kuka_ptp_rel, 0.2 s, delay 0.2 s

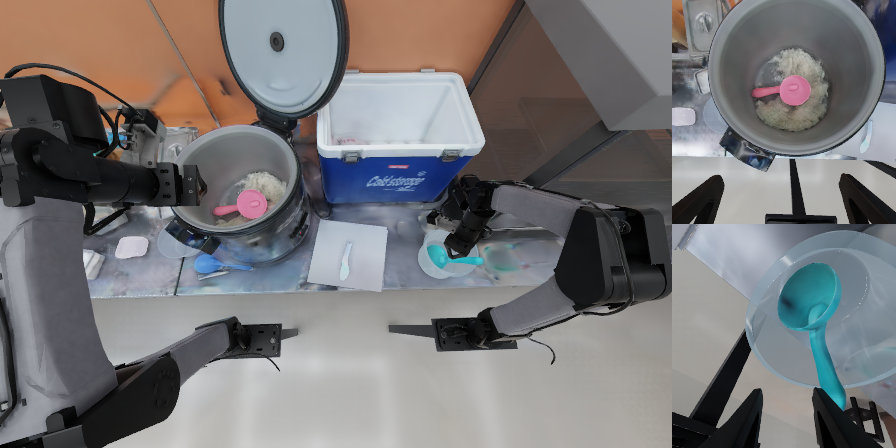R joints 1 103 57 -59 4 -41, 228 -311 195, -26 -7 -96, 66 -74 -13, 41. L joints 12 77 99 -83 6 10, 278 358 494, 47 2 -88, 2 -100 -1, 92. Camera 30 67 882, 40 -2 -92, -3 -100 1

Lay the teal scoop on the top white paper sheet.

R: PTP_REL {A1 -3.51, A2 -1.56, A3 -1.85, A4 1.72, A5 0.16, A6 -6.17}
R: GRIP(41.5)
L: GRIP(92.0)
